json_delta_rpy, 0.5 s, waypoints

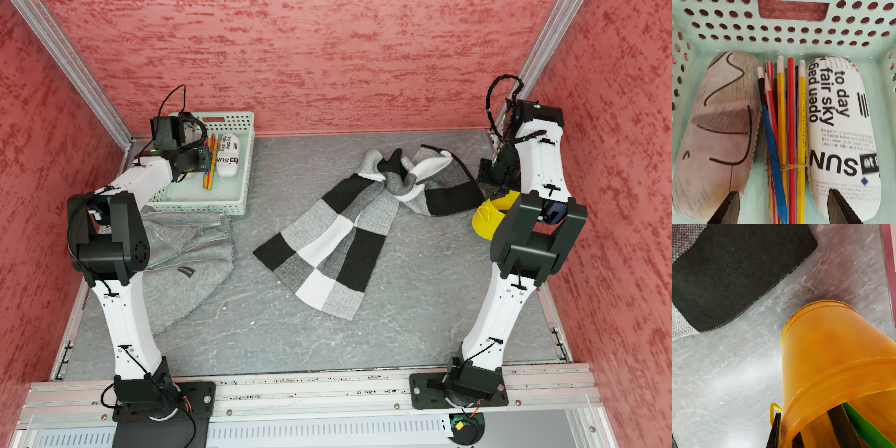R 403 -425 141, -1 0 -100, -37 -93 1, 5. L 600 303 86, 69 -1 -72, -1 -100 0, 51. Camera -83 -43 868, 51 -2 -86, -4 -100 0

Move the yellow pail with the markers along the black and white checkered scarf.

{"right": {"position": {"x": -53.0, "y": 204.1, "z": 50.7}, "rotation": {"roll": -0.9, "pitch": -1.4, "yaw": -7.2}, "grip": 0.00}, "left": {"position": {"x": -78.5, "y": -6.8, "z": 74.5}, "rotation": {"roll": 0.0, "pitch": 4.2, "yaw": -1.0}}}
